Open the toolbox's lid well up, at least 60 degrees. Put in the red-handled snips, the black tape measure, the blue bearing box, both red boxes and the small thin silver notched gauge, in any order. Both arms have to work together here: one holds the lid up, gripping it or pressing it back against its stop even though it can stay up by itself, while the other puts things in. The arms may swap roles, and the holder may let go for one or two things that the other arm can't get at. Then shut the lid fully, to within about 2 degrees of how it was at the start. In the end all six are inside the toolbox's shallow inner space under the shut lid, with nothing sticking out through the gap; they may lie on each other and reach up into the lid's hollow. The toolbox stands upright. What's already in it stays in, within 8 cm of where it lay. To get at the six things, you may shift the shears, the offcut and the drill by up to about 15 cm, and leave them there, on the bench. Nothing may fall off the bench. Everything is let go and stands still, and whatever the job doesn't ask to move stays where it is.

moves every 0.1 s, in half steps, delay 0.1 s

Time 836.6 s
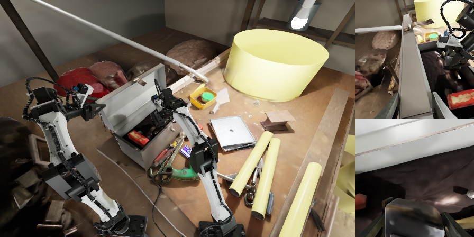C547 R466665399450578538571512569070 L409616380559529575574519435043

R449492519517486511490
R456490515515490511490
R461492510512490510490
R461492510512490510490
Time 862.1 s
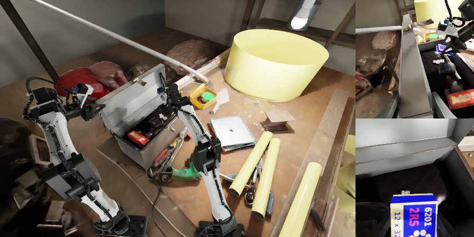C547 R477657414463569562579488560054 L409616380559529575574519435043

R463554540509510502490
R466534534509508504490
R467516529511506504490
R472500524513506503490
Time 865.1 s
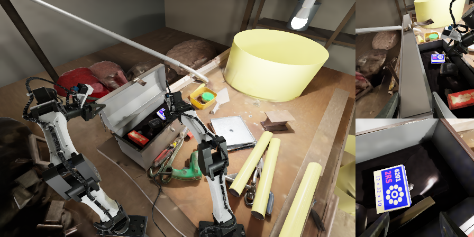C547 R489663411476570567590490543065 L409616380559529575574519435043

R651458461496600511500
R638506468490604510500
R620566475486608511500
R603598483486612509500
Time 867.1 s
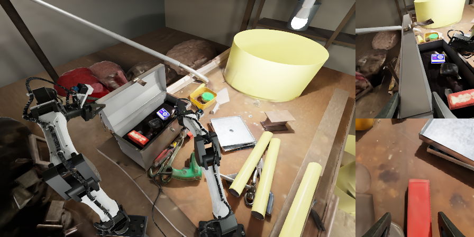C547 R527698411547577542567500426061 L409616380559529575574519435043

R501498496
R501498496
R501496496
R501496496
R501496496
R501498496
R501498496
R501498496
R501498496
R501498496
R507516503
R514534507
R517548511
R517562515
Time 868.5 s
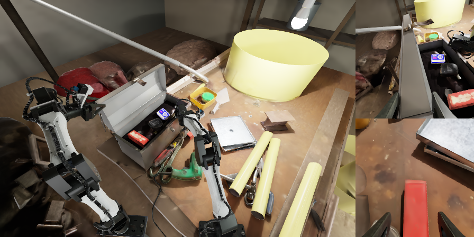C547 R528698411548577542567499425061 L409616380559529575574519435043

R512564510
R505566505
R500564500494500499500
R499562496492500500500
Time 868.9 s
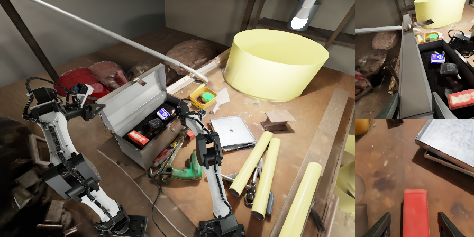C547 R531700413548576544566502425061 L409616380559529575574519435043

R496562493489498498500
R496562493489498498500
R496562493489498498464
R496562493489498498464
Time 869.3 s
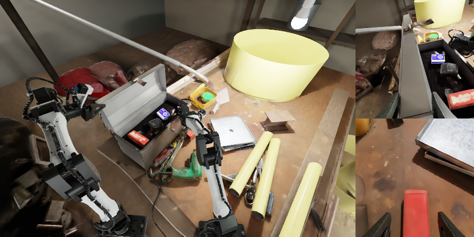C547 R531700414548576544566502425053 L409616380559529575574519435043

R497560495489498498481
R496560493489498498500
R498558488487498498500
R496556482485498497500
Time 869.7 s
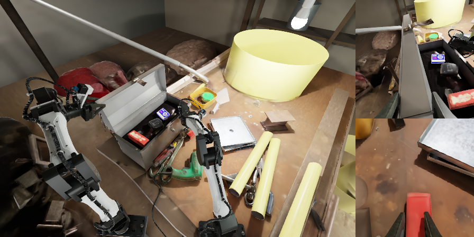C547 R531700415547575546566505425025 L409616380559529575574519435043

R500500500500500500500
R500500500
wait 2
R501490494497498505524
R502478489496498511524
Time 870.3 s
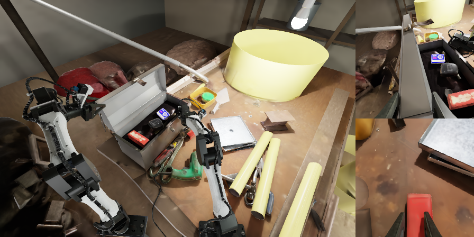C547 R531700416547575546566505425030 L409616380559529575574519435043

R488476472491496526519
R474472452486494540506
R466466442486494544510
R456454444491494545507
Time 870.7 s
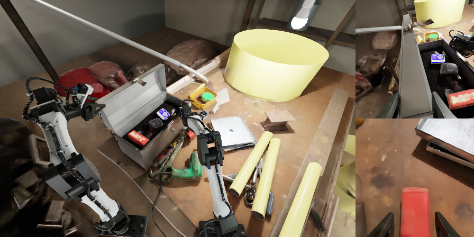C547 R531704412539582542567506426055 L409616380559529575574519435043

R460440465499498537500
R465422491510500529500
R471394518521502522500
R474390524524502519500
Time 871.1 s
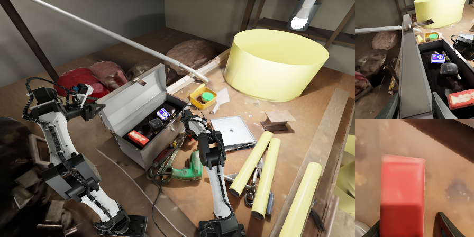C547 R529711403531590530567502426060 L409616380559529575574519435043

R474390524524502519500
R474390524524502519500
R479392525524502516500
R486396529524500509500
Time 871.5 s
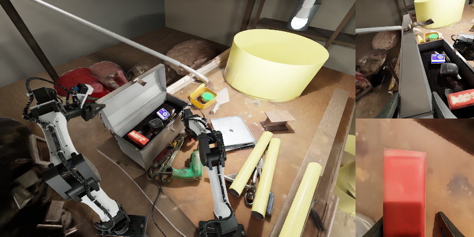C547 R527709402527592530566505425060 L409616380559529575574519435043

R491412526522500506500
R494434522517500503500
R498464513510500500500
R502490508
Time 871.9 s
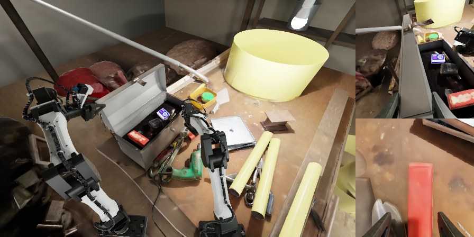C547 R525698406523589538566515426060 L409616380559529575574519435043

R502506502
R504506499
R504508499
R504508499
R504506499
R504506499
R504506499
R504508499
R502506500
R502508500
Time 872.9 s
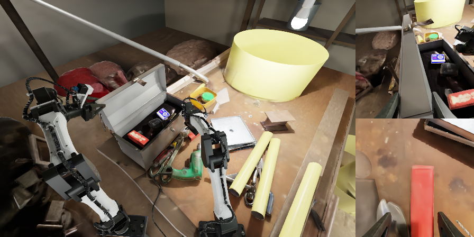C547 R526696406523589539565516426060 L409616380559529575574519435043

R502508498
R522506506497502495500
R542504514494502491500
R544510517492502491500
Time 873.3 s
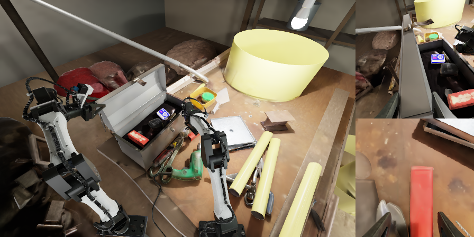C547 R526696406524589539565515426060 L409616380559529575574519435043

R547526519490502490500
R537552509488502492500
R523570503489500494500
R515572501491498496500
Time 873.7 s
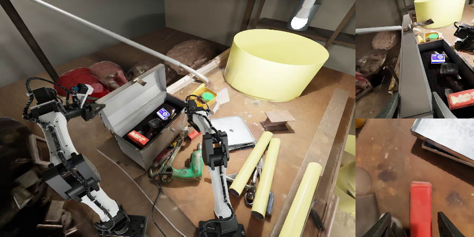C547 R531696410528588539564513425060 L409616380559529575574519435043

R515572505493498497500
R516566507
R515560511
R512548510
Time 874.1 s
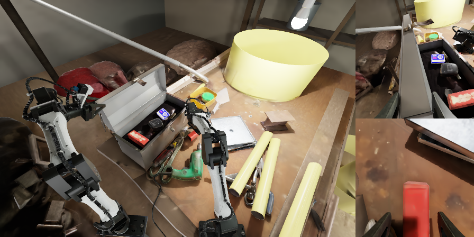C547 R532701409528589536565510425060 L409616380559529575574519435043

R508538511
R507536507
R507536507
R507536505498500498464
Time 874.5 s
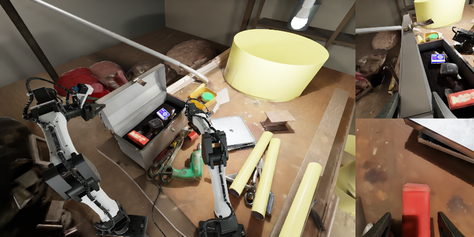C547 R532702410528589537565510425060 L409616380559529575574519435043

R507536505498500498464
R509532502496500499480
R507530503496500501488
R506530501496500501488
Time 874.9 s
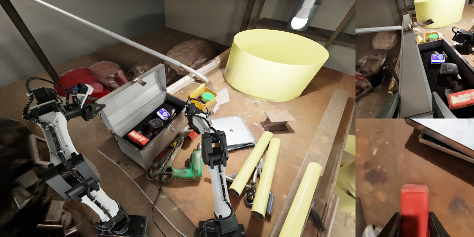C547 R532703410529588537565510425038 L409616380559529575574519435043

R506530501496500501488
R512522498
R515514493
R514502491
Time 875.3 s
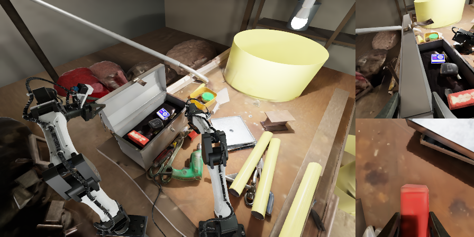C547 R533703411529588538566511425038 L409616380559529575574519435043

R512488487
R507464484494502501490
R505440485494500501490
R503400485
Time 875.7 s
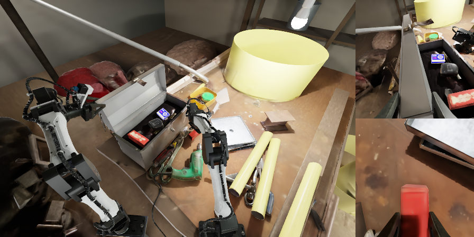C547 R534703412529588538565511425038 L409616380559529575574519435043

R499362486
R491368487
R488398480
R490442469494498501490
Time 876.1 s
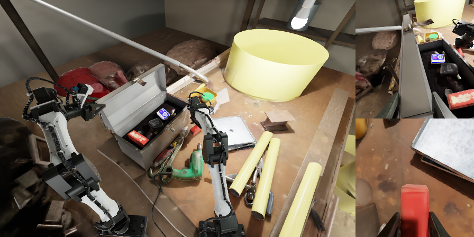C547 R536692414529587538564512424038 L409616380559529575574519435043

R489456467492498502490
R489452478
R487446484
R486448491505498503490
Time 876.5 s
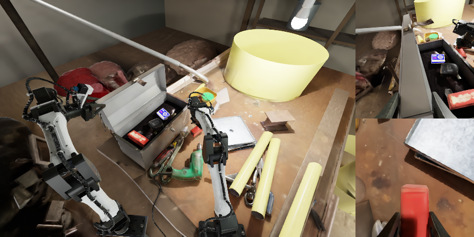C547 R536692411530589533565506424038 L409616380559529575574519435043

R486452493505498503490
R491456496507498503490
R494460499509500502490
R494466501509500502490
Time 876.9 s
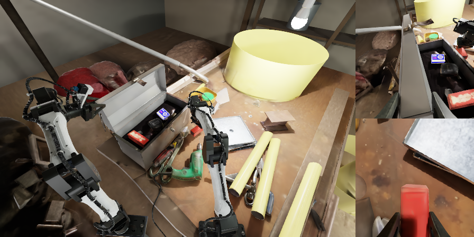C547 R536690410530590533565506424038 L409616380559529575574519435043

R494476501
R496494501
R496510499
R496514499
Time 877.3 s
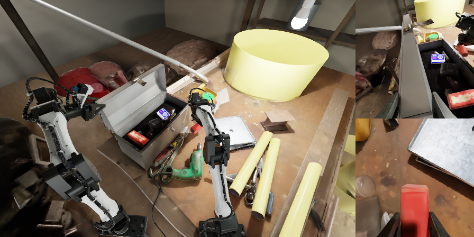C547 R536684410529589536565510424038 L409616380559529575574519435043

R496514501
R496508503
R499506504
R501506504
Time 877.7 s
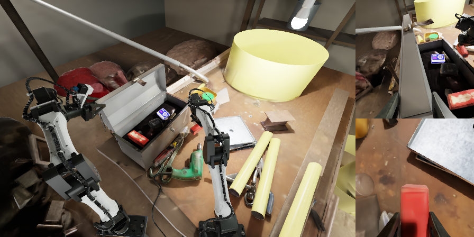C547 R536685410529589535565509424038 L409616380559529575574519435043

R501506504
R501506504
R501506504
R478482490502486500490
R453458479504470501490
R414410460510446500490
R385356456521428504490
R370324455527418505490
